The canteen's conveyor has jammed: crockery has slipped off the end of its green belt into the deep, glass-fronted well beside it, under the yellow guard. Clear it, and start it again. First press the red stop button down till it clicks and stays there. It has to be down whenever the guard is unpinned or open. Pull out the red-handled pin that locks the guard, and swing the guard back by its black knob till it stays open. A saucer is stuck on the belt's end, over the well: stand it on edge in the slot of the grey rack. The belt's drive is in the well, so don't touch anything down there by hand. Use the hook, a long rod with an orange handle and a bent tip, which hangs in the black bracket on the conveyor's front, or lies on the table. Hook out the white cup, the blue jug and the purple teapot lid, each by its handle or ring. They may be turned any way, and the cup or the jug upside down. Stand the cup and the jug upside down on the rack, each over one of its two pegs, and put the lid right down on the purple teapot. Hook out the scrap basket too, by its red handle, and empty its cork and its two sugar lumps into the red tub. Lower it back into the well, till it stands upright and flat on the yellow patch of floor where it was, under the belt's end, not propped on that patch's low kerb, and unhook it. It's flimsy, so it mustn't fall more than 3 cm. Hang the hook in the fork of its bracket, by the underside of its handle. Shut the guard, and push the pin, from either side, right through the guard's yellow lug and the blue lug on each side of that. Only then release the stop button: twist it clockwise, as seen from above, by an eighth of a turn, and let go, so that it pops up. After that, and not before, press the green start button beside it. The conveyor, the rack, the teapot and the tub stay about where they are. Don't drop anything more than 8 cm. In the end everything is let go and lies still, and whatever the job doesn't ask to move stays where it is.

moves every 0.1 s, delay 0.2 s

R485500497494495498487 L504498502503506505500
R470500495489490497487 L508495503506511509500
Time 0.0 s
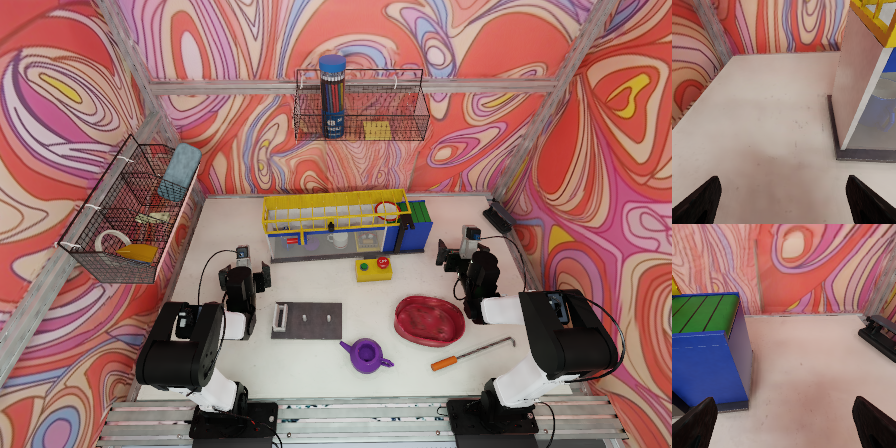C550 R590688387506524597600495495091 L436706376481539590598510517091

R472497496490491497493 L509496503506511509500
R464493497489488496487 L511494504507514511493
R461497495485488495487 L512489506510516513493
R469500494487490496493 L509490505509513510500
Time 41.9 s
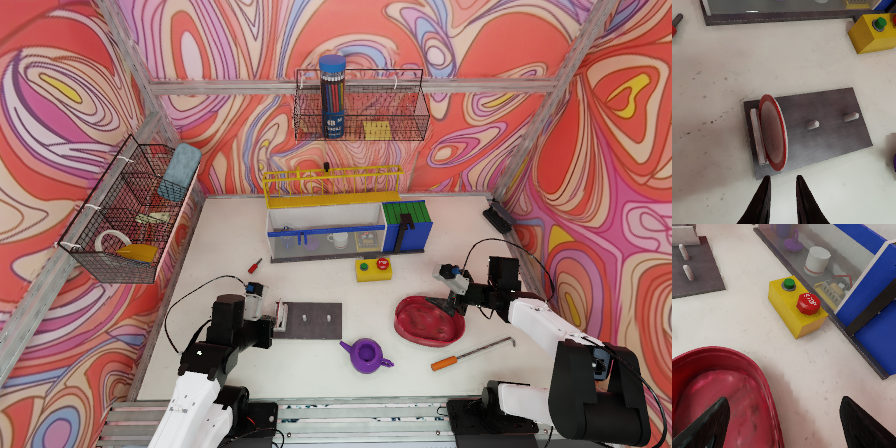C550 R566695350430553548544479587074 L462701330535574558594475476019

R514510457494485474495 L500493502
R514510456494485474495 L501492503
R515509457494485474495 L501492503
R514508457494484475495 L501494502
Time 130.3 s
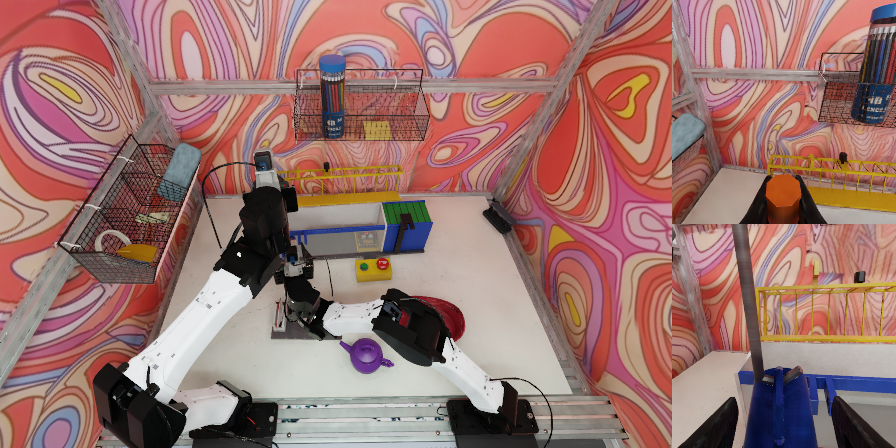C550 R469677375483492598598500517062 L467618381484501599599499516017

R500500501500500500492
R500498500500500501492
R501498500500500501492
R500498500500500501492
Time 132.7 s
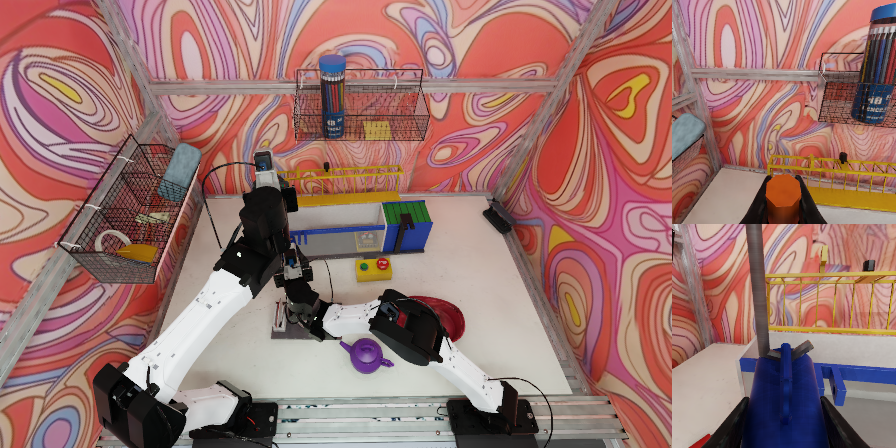C550 R468681375481494598598496519046 L467618381484501599599499516017

R508493501505506482500
R508492501505506483500
R509491501505507481500
R510490501506507480500
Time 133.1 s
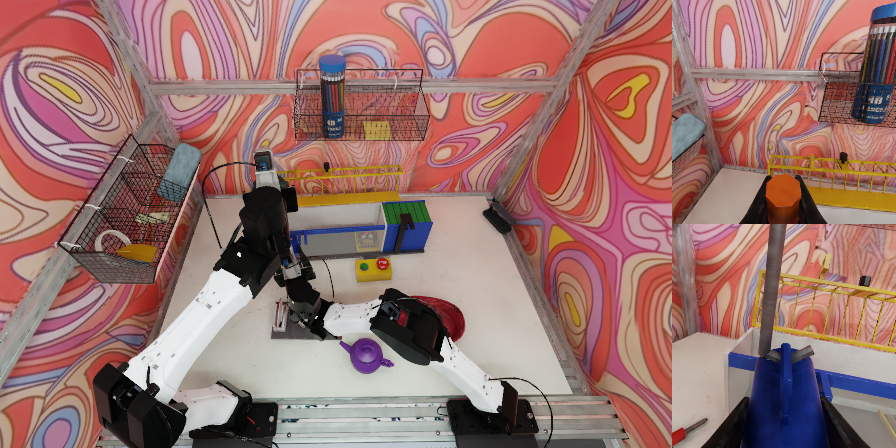C550 R469681376483494598597481516046 L467618380484501599599500516017

R509490501505507483500
R507491500504505489500
R505492500503504494500
R504492499502503498500
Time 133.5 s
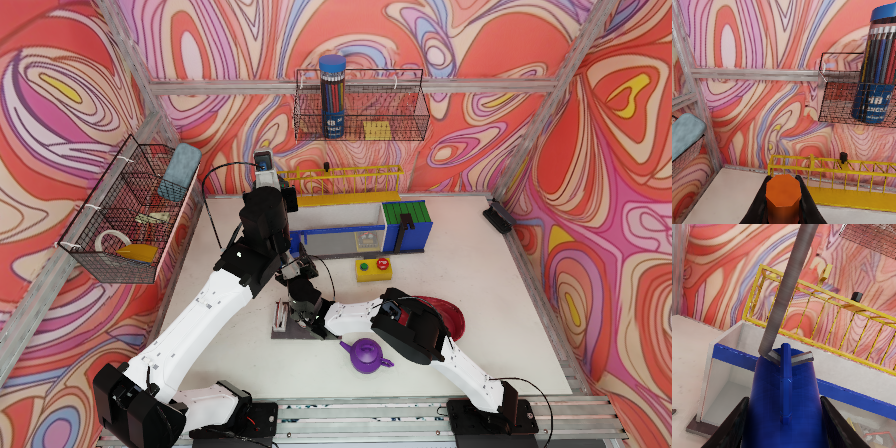C550 R470681377486493599592462510046 L467618380484501599599500516017

R503492499
R503492499
R503492499
R502492499
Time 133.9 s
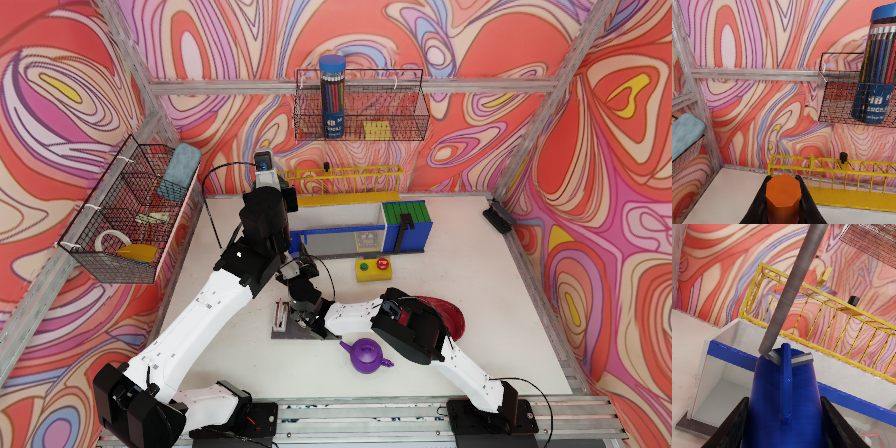C550 R471681377487492599590456508046 L467618380484501599599500516017

R502493499
R501493499501500503500
R500494499
R500495499
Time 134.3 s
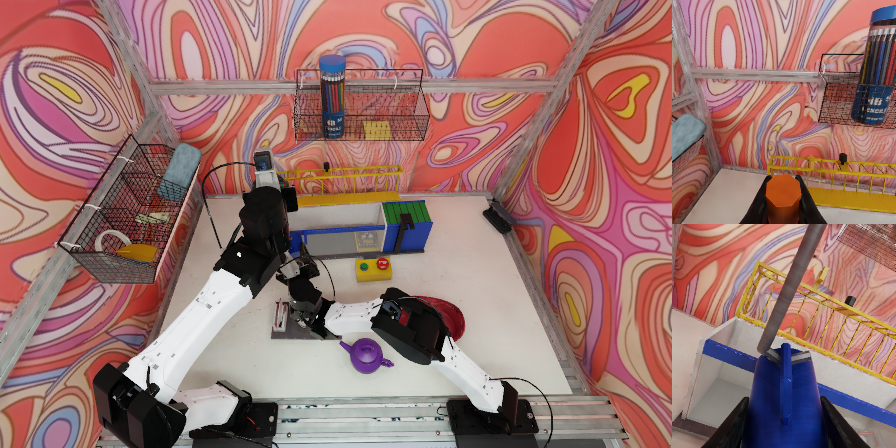C550 R471681377489492599589455507046 L467618381484501599599499516017

R499497499
hold
hold
R499502500
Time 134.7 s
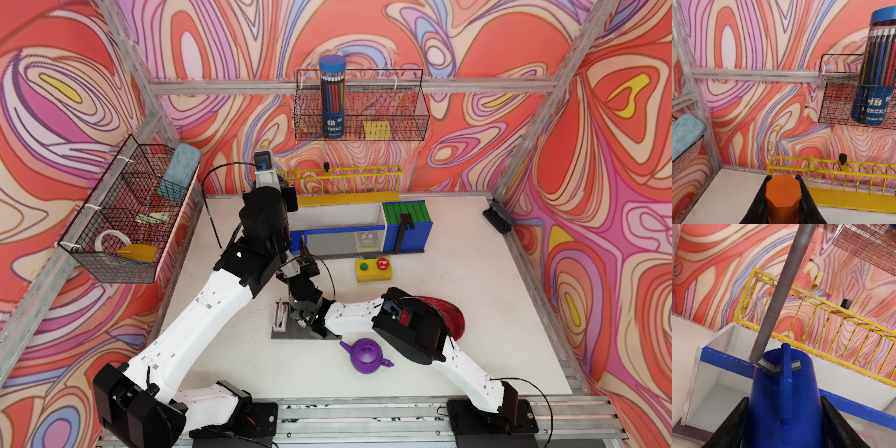C550 R472679377489491599590457506046 L467618381484501599599499516017

R499502500
hold
hold
hold
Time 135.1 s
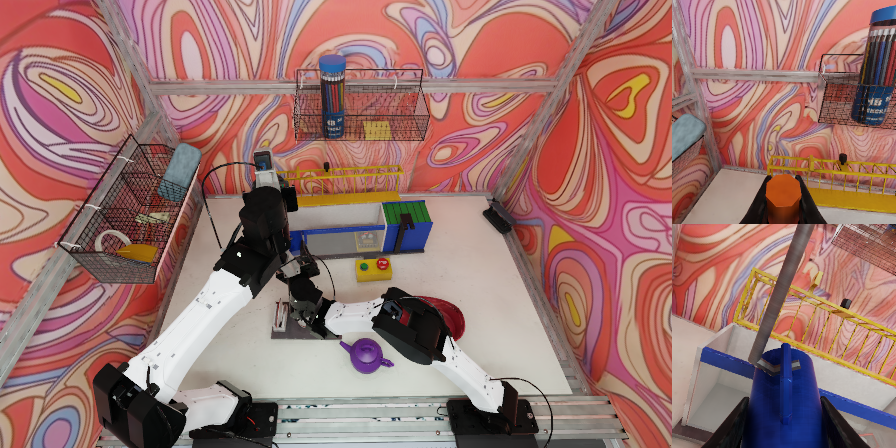C550 R472679377489491599590458506046 L467618381484501599599499516017

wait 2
R505497501
R511492502
R517486503
R519479505
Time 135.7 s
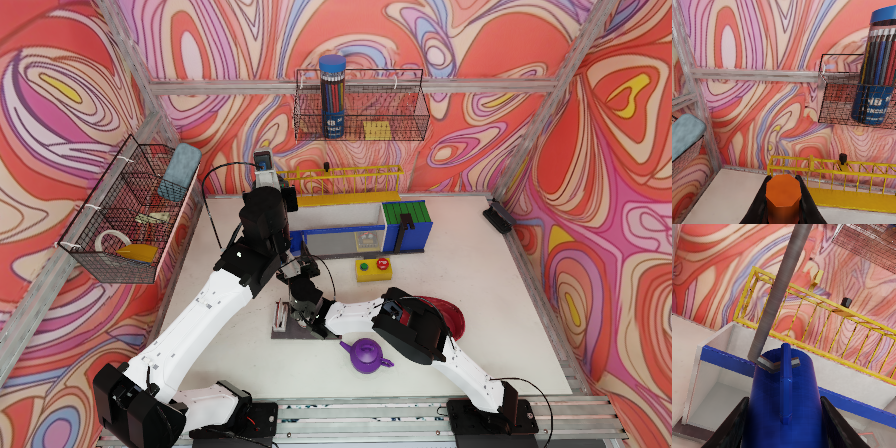C550 R472680377489492599590457507046 L467618381484501599599499516017

R518483502494501504500
R515491498488501507500
R512501493481502509500
R512509491477502510500
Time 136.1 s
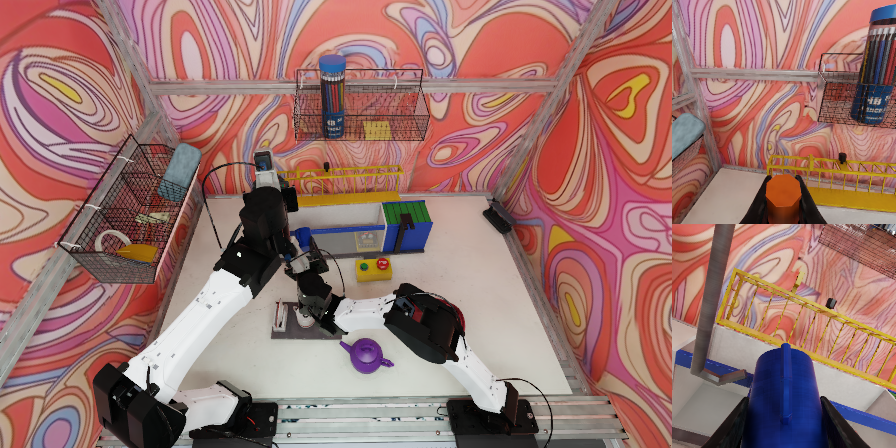C550 R478674377490494599591459506046 L467618380484501599599499516017

R513518491475503509500
R515524492473504508500
R514525491472504508500
R513521490473504509500
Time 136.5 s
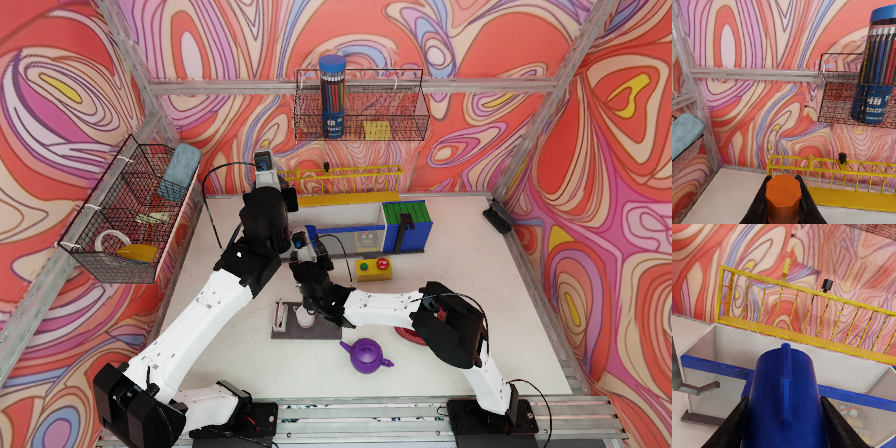C550 R482670376491508599595472511046 L467618380484501599599499516017

R513515488473504510500
R515513489473504510500
R517512489473504510500
R518513489473505510500
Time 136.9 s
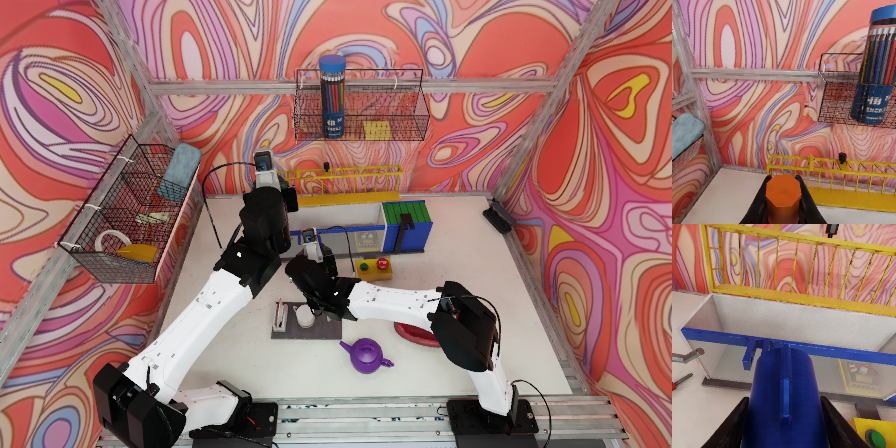C550 R485675373492532594598485514046 L467618380484501599599499516017

R517513487473504510500
R516511487473504510500
R516510486473504510500
R515508486473504510500
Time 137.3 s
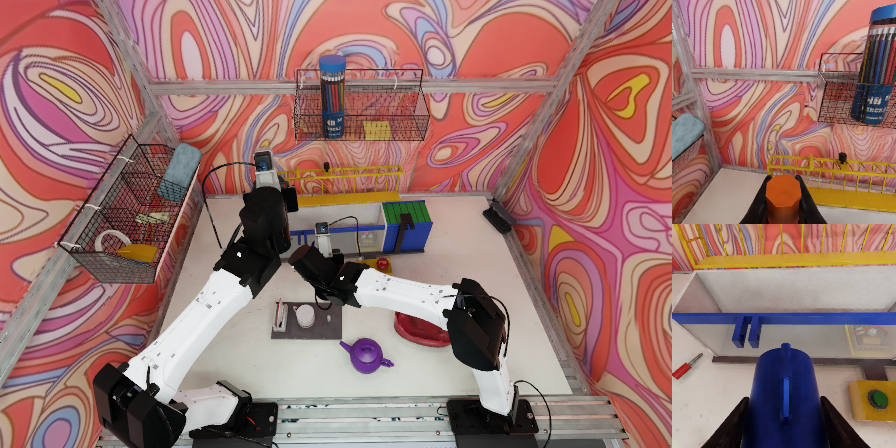C550 R491678372490556582599502511046 L467618380484501599599499516017

R514507485473504511500
R514507484473503511500
R514506483473503511500
R513505482474503511500
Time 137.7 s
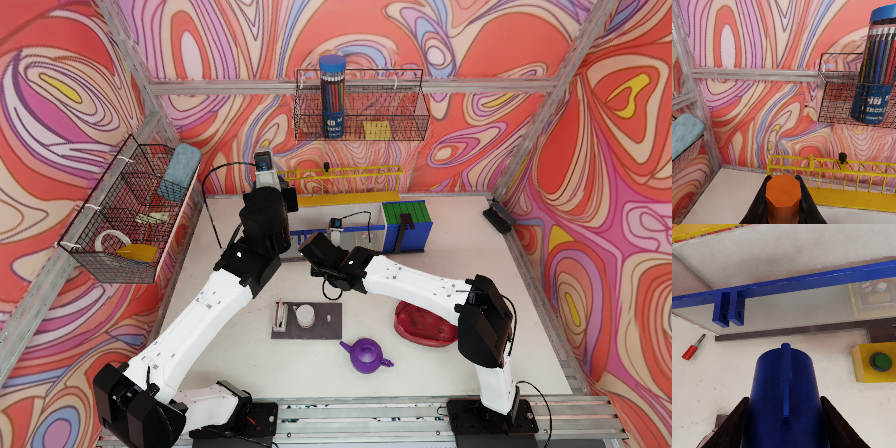C550 R495680370486571569599514505046 L467618380484501599599499516017

R511505481474504510500
R508506480474504509500
R506508478474506508500
R504511476473508506500
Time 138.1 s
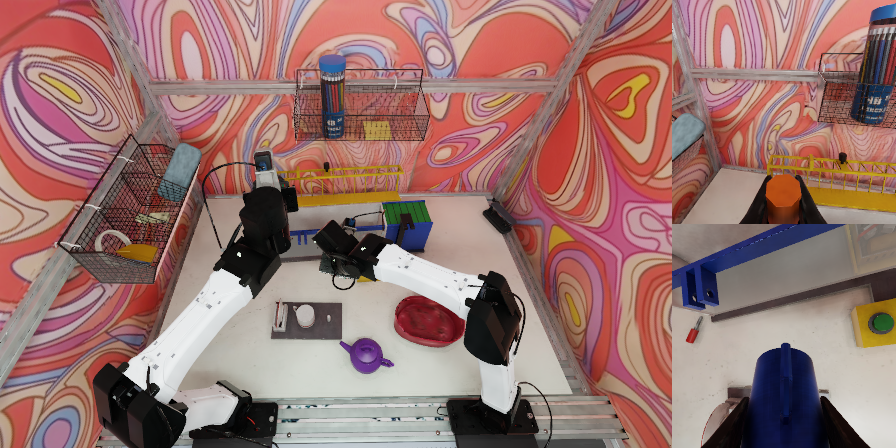C550 R500682368480584550596526495046 L467618380484501599599499516017

R501517472474511503500
R498523470474514499500
R496533470473516495500
R497540469472517492500
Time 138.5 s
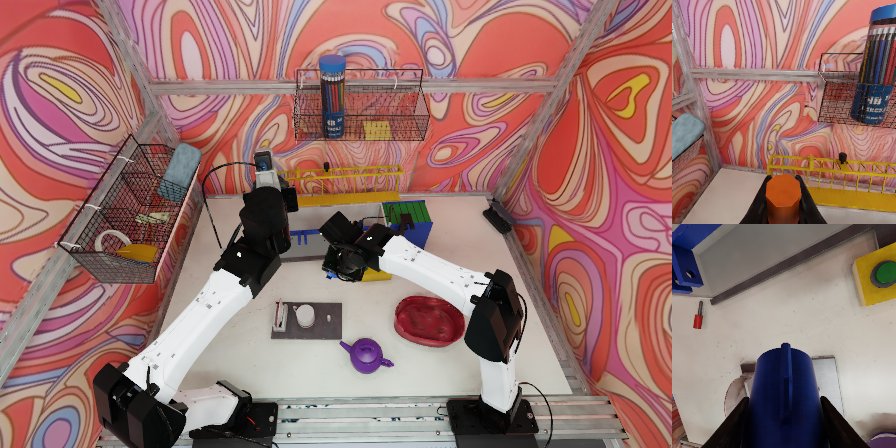C550 R501682363473591531591535479046 L467618380484501599599499516017

R497541466473517491500
R498537463473517491500
R498533465475516491500
R499529469477514492500
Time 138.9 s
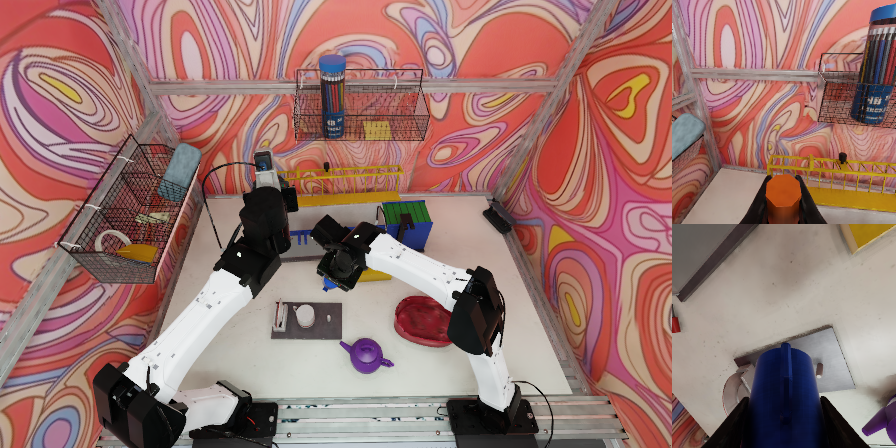C550 R499690358478596515586527456046 L467618380484501599599499516017

R501527472480512491500
R503523477484508492500
R504521479486506492500
R504520480487505492500
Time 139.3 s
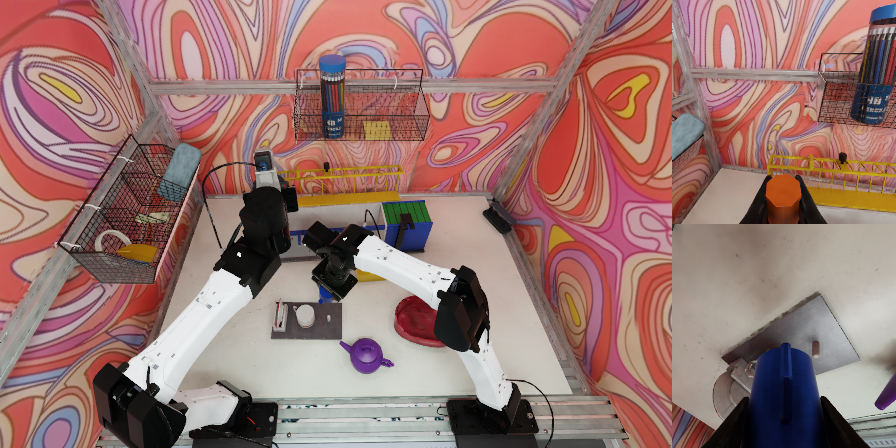C550 R497695352480598502579517441046 L467618380484501599599499516017

R503521481487505492500
R503522481487504492500
R503522481487504492500
R504521481488504492500
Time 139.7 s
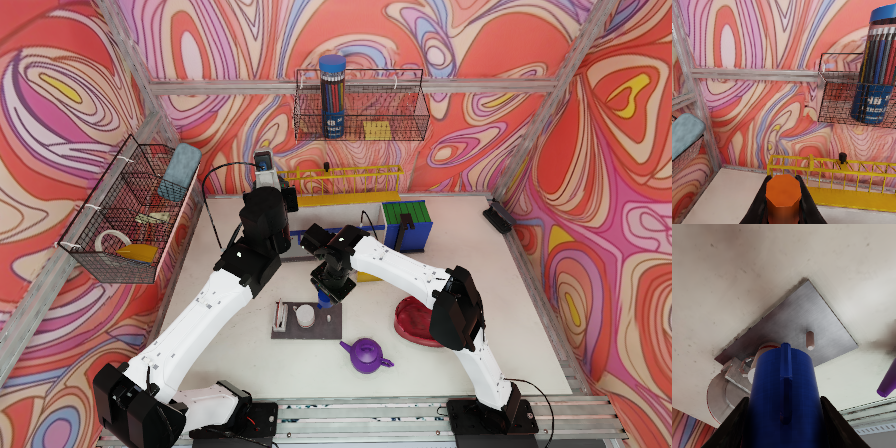C550 R497697350480598495575512434046 L467618380484501599599499516017

R504519482489502492500
R505517484491501493500
R506516486492500493500
R506515488493499493500
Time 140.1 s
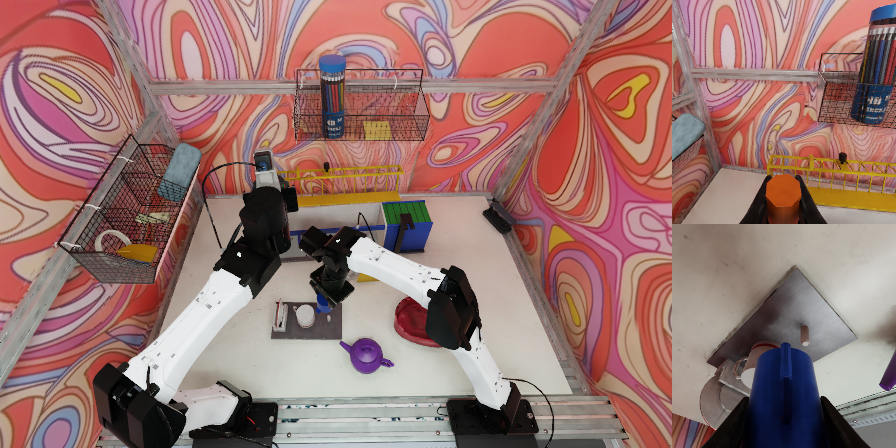C550 R497699348481598491572508431046 L467618380484501599599499516017

R507515488494498493500
R507515488494498493500
R507514489495498493500
R505509492496499495500
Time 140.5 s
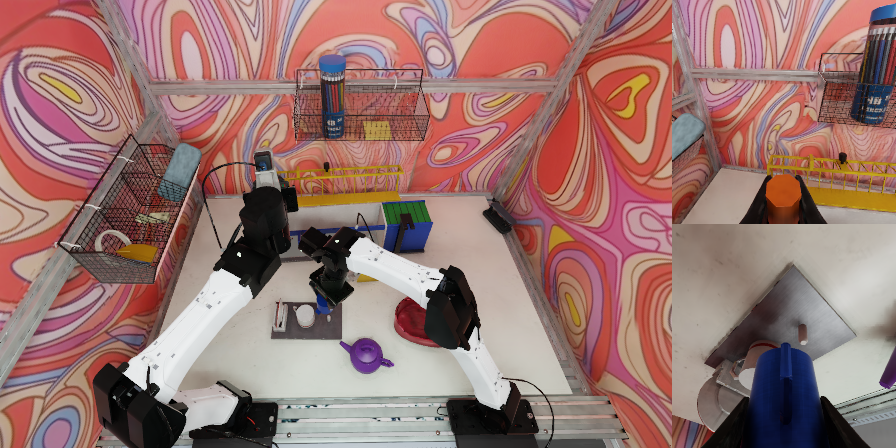C550 R496700348481598490571506430046 L467618380484501599599499516017

R503503496498499497500
R502499499
R501498500
hold
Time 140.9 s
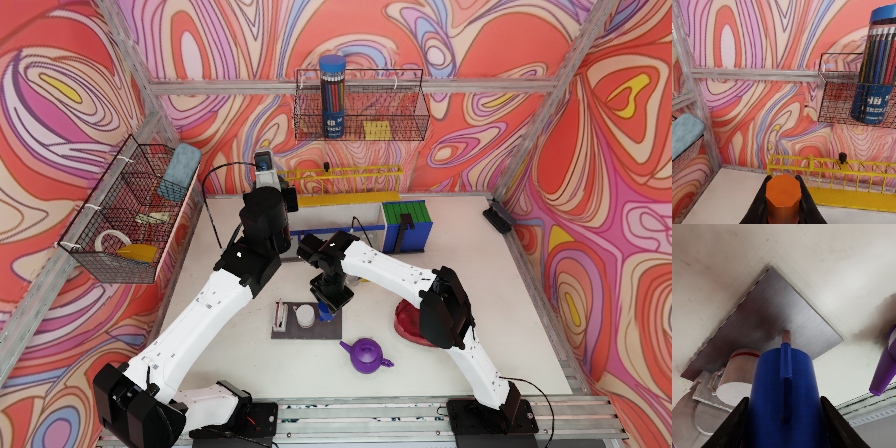C550 R498704345487598485572498430046 L467618380484501599599499516017

hold
R501509501
R502516501500499501500
R502519501
R500517502500499503500
R497512504501500504500
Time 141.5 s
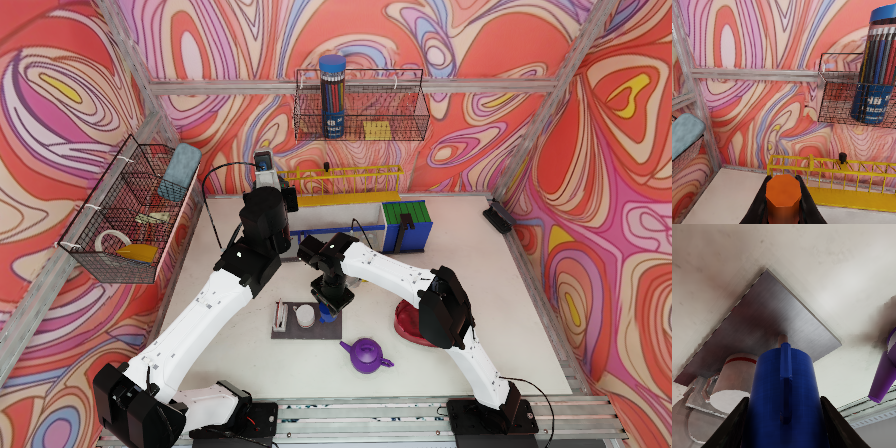C550 R499707344489598483572496431046 L467618380484501599599499516017

R497510504501500504500
R498508504501500504500
R499507504501500504500
R499507504501500503500
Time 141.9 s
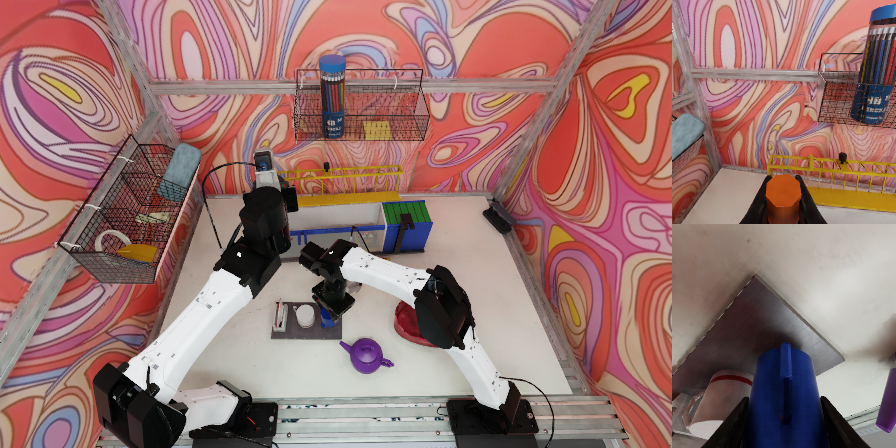C550 R499712343489598482573496432046 L467618380484501599599499516017

R498506504502500503500
R498504504502501503500
R499503503
R500501503
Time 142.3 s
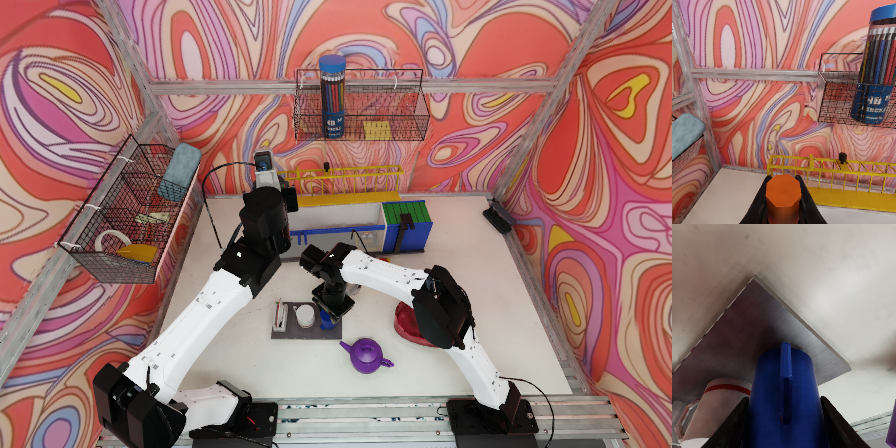C550 R499715343487598482574497432046 L467618380484501599599499516017

R500501504
R501501504
R501501504501501501523
R501501503501501501523
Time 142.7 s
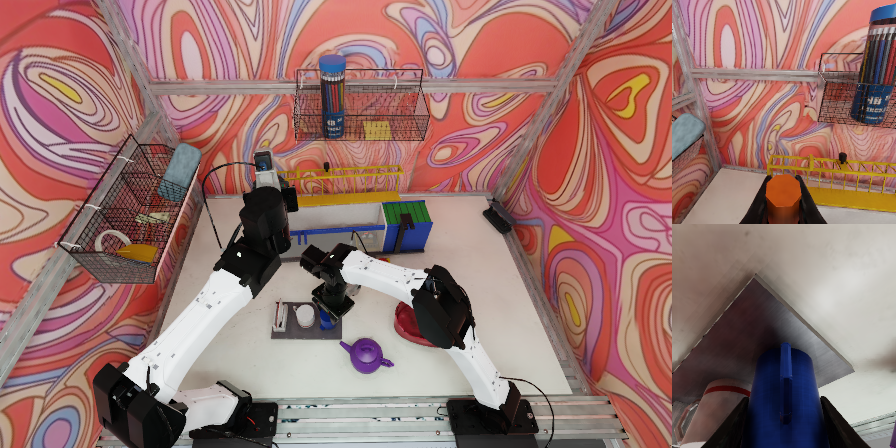C550 R498715343486597482573497432046 L467618380484501599599499516017

R501499503501501501514
R501498502
R500496502
R500495502
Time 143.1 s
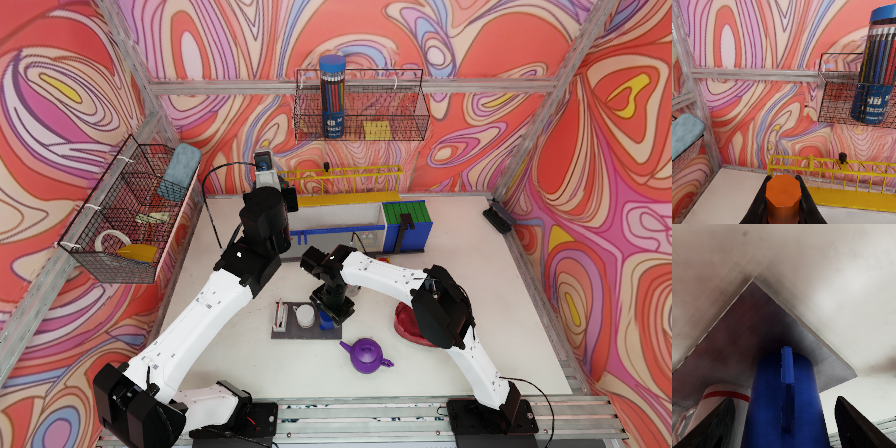C550 R498717343486597482573498432068 L467618380484501599599499516017

R500495502
R500495502
R501495502
R501497501
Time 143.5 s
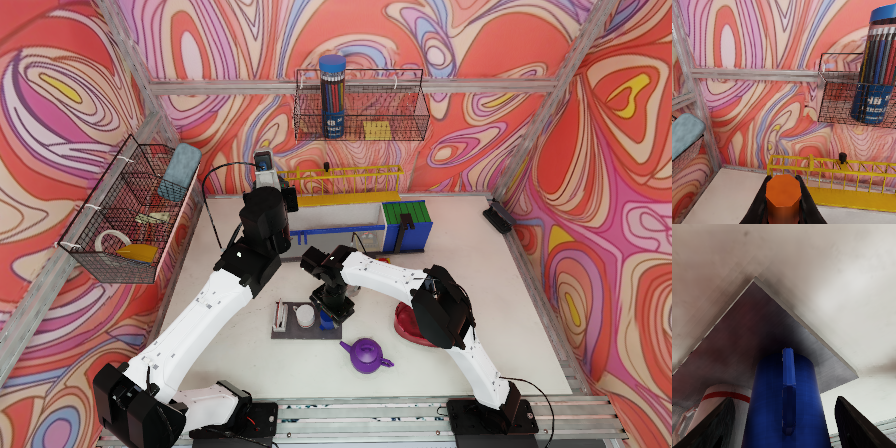C550 R498717343486597482573498432068 L467618380484501599599499516017

hold
hold
hold
hold
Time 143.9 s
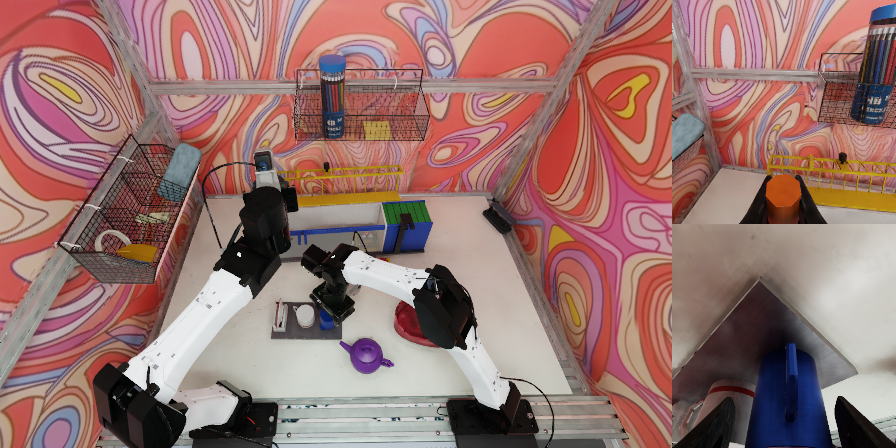C550 R498715344485597483573499432068 L467618380484501599599499516017

R501487499 L509499507501508500490
R501474499 L518499513502516500490
R501460501501499500500 L528498518503523500490
R501452502 L533497522504526500490
R511462507508495497500 L538496522505529500490
R520476513514491493500 L540493521506530500490
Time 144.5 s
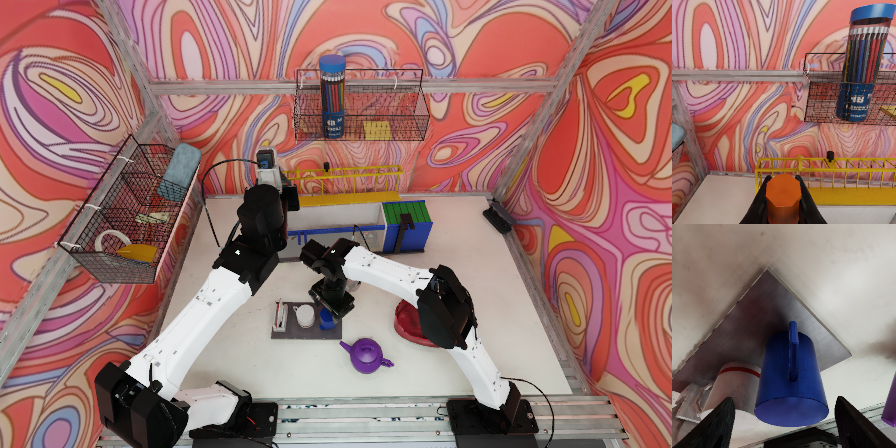C550 R497708344484597483573500432068 L471618384496501600600499504017

R527489518518488490500 L540491519506531500490
R528496523521486489500 L540489518507531499490
R527499526523485489500 L540489516507531499490
R524498530524484490500 L540491515507531499490
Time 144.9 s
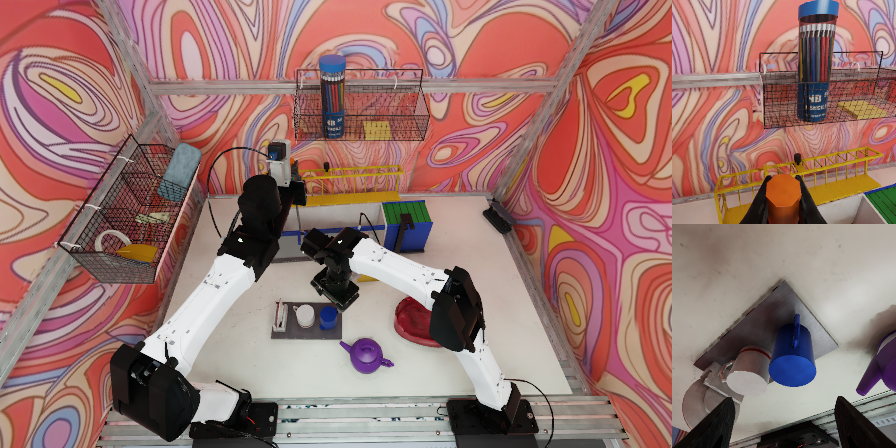C550 R500698347486599493576506436068 L479619390519500598598500481017

R521495533526484492505 L542493514507532499490
R520493535527484492505 L543495514507531499490
R519493536527484492505 L544497513507531499490
R517492537528484493500 L545499512506531498490
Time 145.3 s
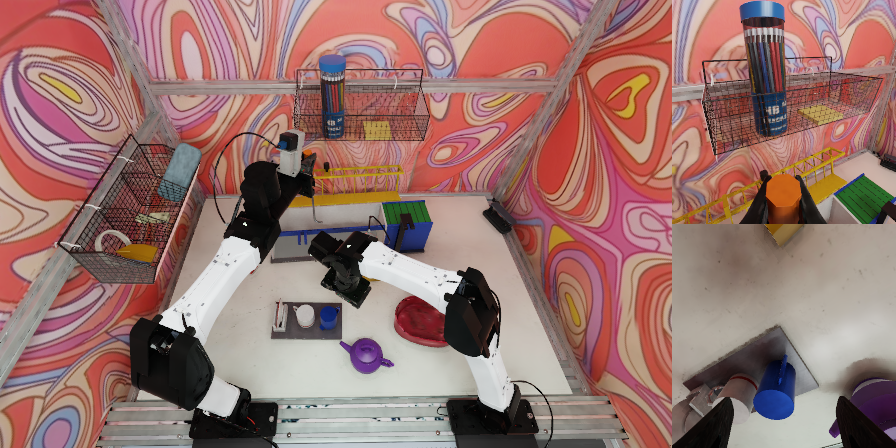C550 R509697352498599513586509450071 L492619398548496588588501452017

R516492538528484493500 L544500512506531498490
R516490538528484493500 L543501512506530498490
R514488539528484493500 L543502510506530498490
R513487539529484493500 L543504509505530499490
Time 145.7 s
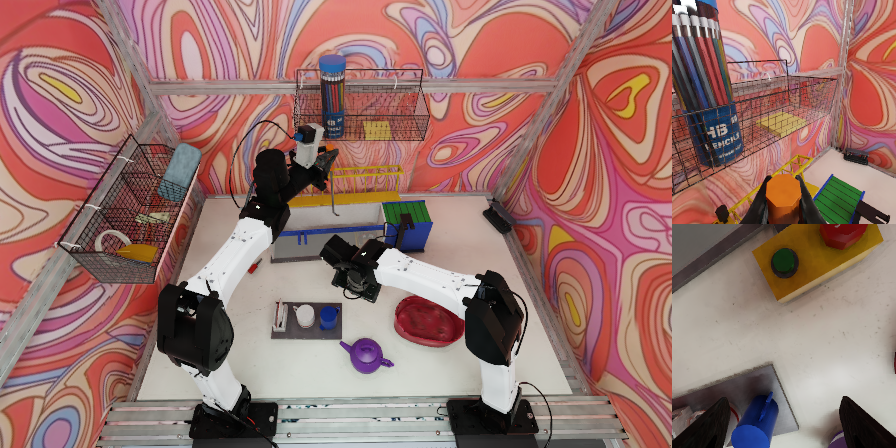C550 R517695358502594534593511466074 L506620404571493570570503429017

R512486539529484493500 L542505509505530499490
R512485538529484493500 L543506509504530499490
R510483538529485494505 L539518507502526501490
R509482537528485494505 L536529507500522503490
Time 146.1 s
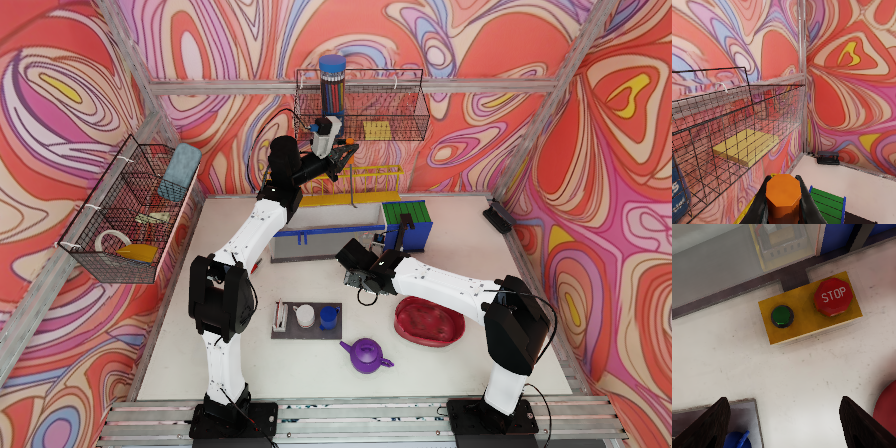C550 R523694365502584554598509483074 L518621410587489547548507413017

R503482532524488496500 L529531502498517504490
R502481530523488497500 L524538503497511506490
R501481528522489497500 L518542503497506507490
R503483526521490497500 L514543504497503507490
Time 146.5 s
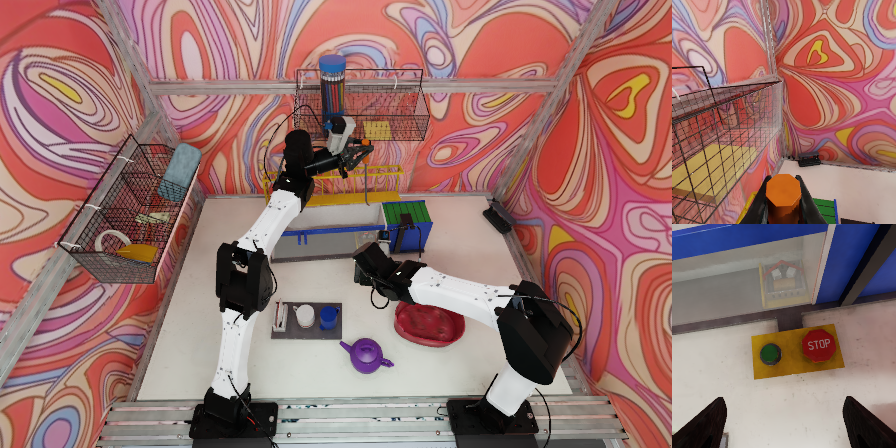C550 R529693371499573569600504498079 L529626413595489528529510405017

R500483521517493499500 L511535505498502505490
R498483519516494499500 L510536506497501505490
R498483517515494500500 L509536506497501505490
R500485516514495500500 L509536506496501505490
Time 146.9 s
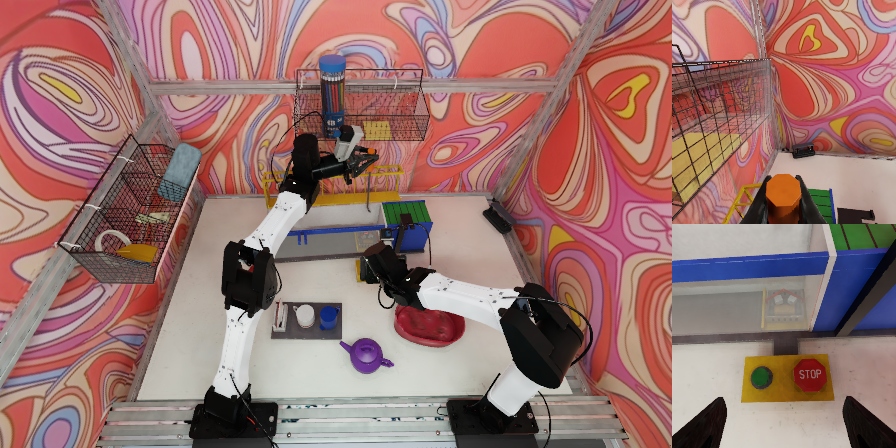C550 R531692375495564577600500506079 L532632413597493525526512404017

R500487514512495500500 L509536506496500505490
R497487513511495501500 L508534506496500504490
R496487511510495501500 L507531506496500504490
R496488510509496502500 L506531506496500504490
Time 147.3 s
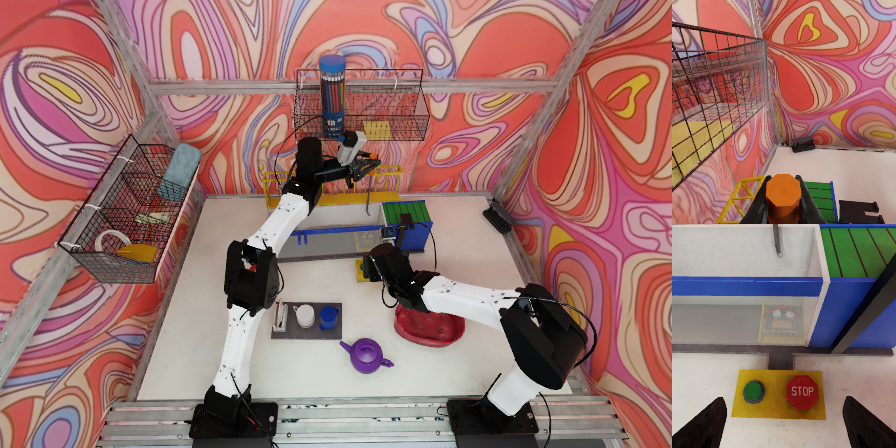C550 R533690377494557582599497510079 L533637414597496525525513404017

R496489509509496502500 L506532507496500504490
R496490509509496502500 L506531507496500503490
R495490507507496502500 L506527506496500503490
R494490507506497503500 L505522504496500502490
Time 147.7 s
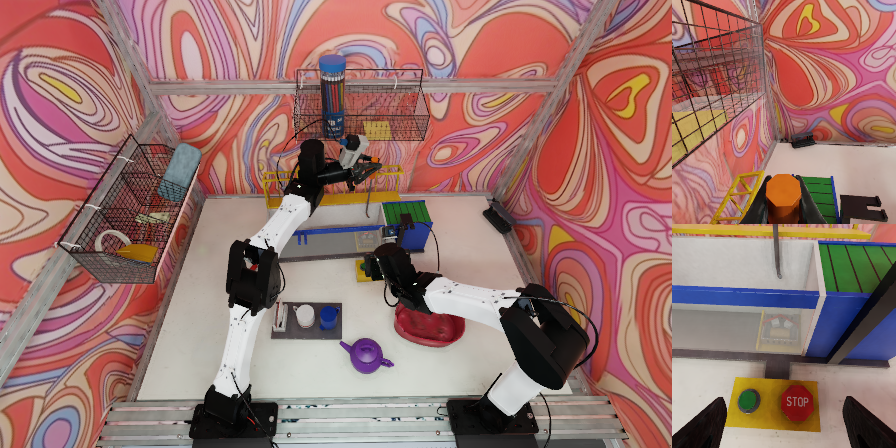C550 R534689379492553584599494513079 L535641414597498524524513404017

R493490506506497503500 L504518503497499502490
R494491505505498503500 L503516503
R494492504505498503500 L503516503497499501490
R495493504504498503500 L502516504497499501490
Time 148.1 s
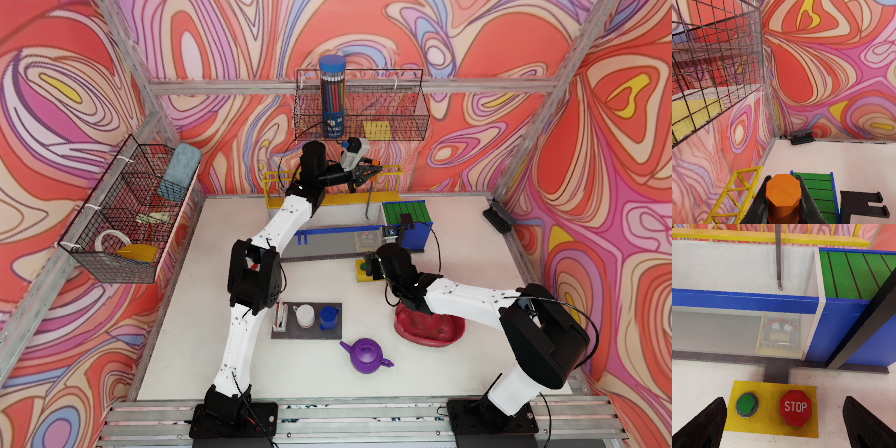C550 R534689379491551585599494514079 L535643415597499524524513404017

R495494504504498503500 L502516503497500501490
R497495503503499502500 L502514503
R498497502 L501510502
L501506501
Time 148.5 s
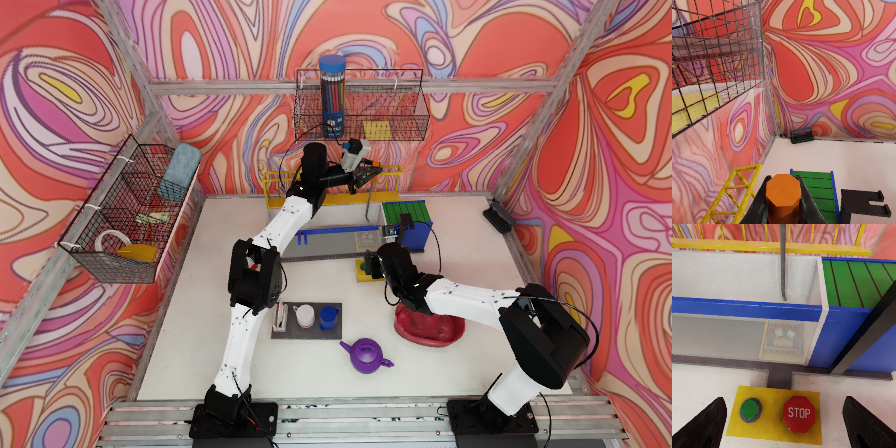C550 R533687380489548587599495516079 L536645415597500524524512404017

hold
R500502499 L500497500
R500503499 L500497500
R500503499 L500497500
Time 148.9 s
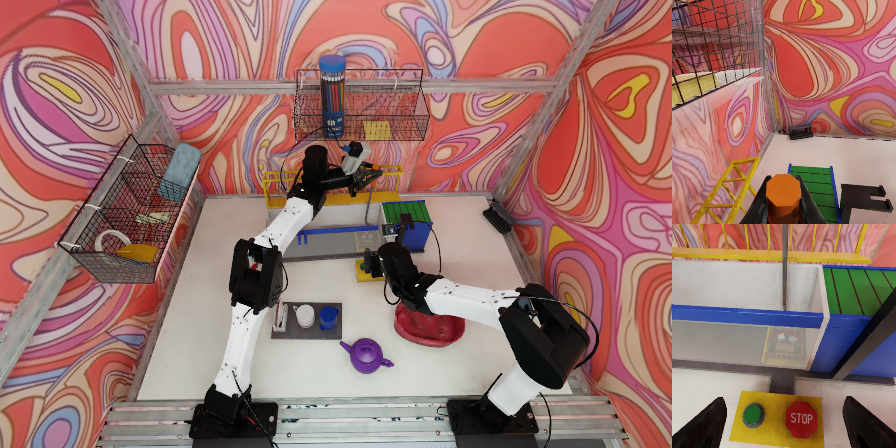C550 R533686380488547588599496516079 L536648416597502524524510403017

R500503499 L500497500
R500502499 L500497500
R500502499 L500497500
R500502499 L500497500
R500502500 L500497500
R501502500 L499496499
R501502500 L499495499
R500502500 L500496499
R500502500 L499505499
R501502500 L499513499
R501502500 L499515499
L499521499
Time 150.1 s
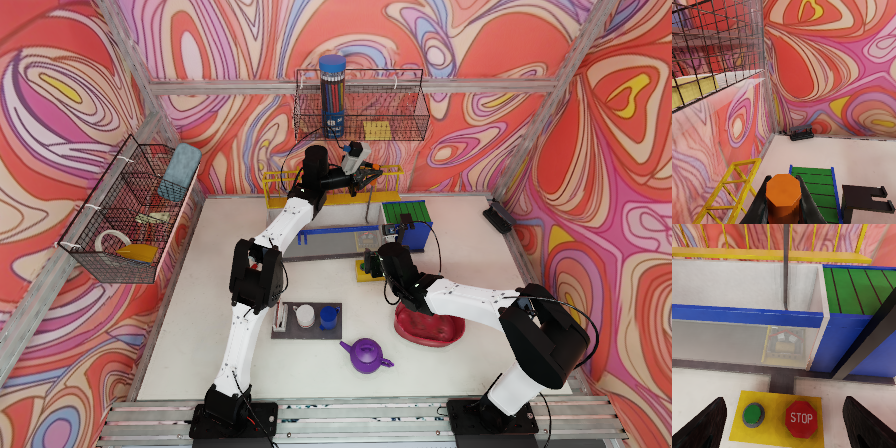C550 R533686380488547588599496516079 L536647416597501524524511404017

L499519499
L499520499
L499516499
L499515499
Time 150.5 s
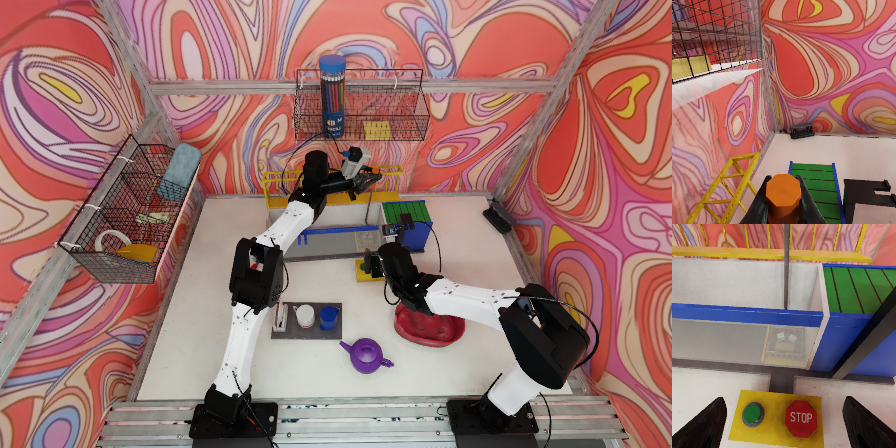C550 R533686380488547587599496516079 L536651416597500524524512404017

L499516500
L499519500
L499521500
L499522500497500502490
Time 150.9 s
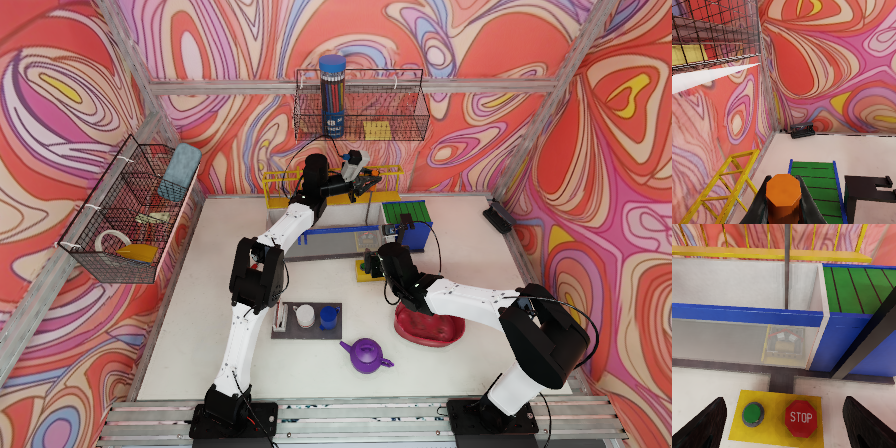C550 R533686380488547587599496516079 L536653416597500524524513404017

L499520500497500502490
L499518500497500502490
L499516500497500502490
L499515500497500502490
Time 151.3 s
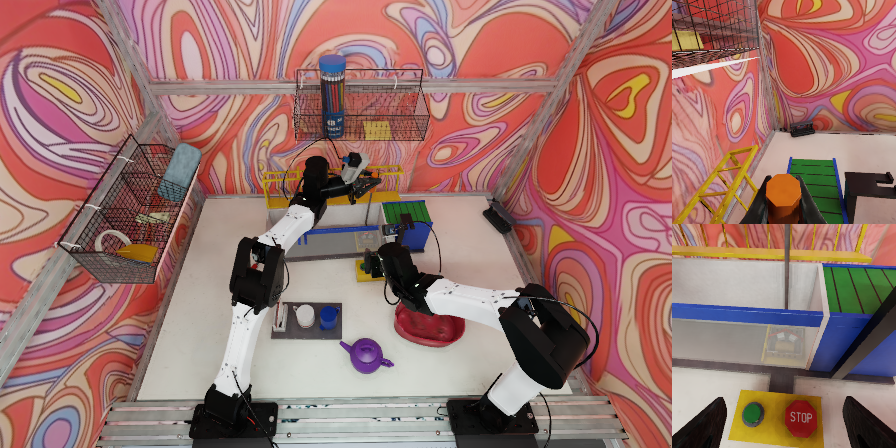C550 R533686380488547587599496516079 L536655416597500524524512404017

L499515500497500501490
L499515500497500501490
L500513500496500501490
L500508500494500500490
L500503500494500499490
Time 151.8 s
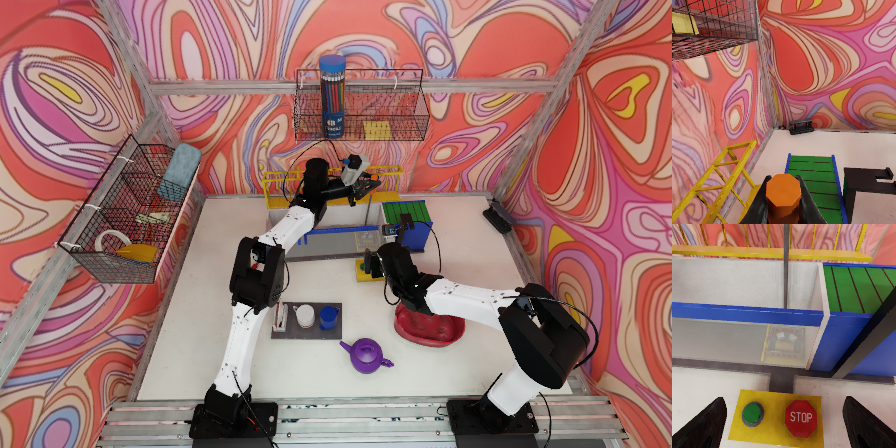C550 R533687380488547587599495516079 L536657415597501524524511404017

L499501500492499498490
L500501500491499498490
L500500499491500498490
L499497499493500498490
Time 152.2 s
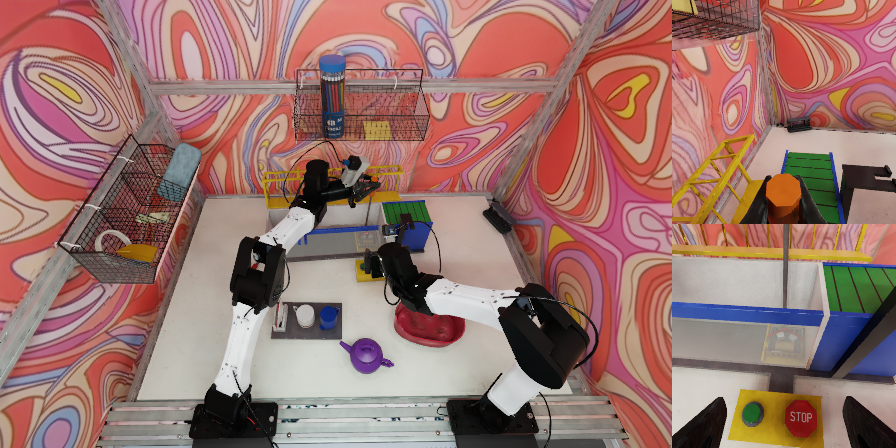C550 R533687380488547587599495516079 L536659415597502524524507403017

L499497500495500498490
L499497500497500499490
L500497499
L500496499
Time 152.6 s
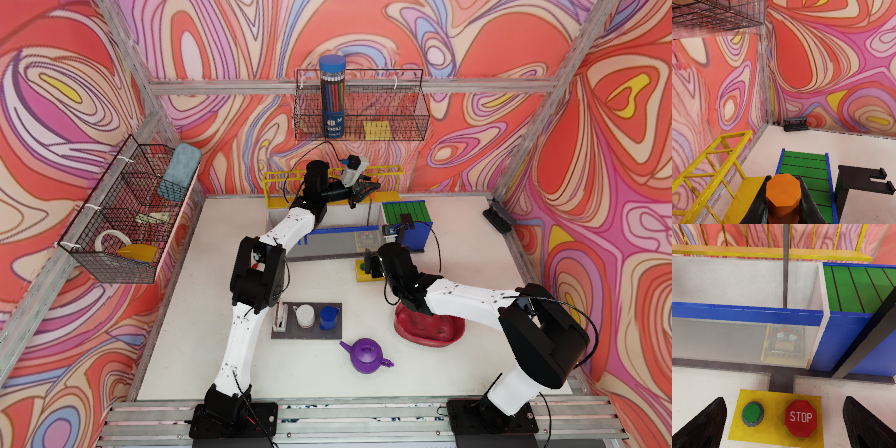C550 R533687380488547587599495516079 L536660415597502524524501403017

L500497500
L499497500
L499497500
L500497499
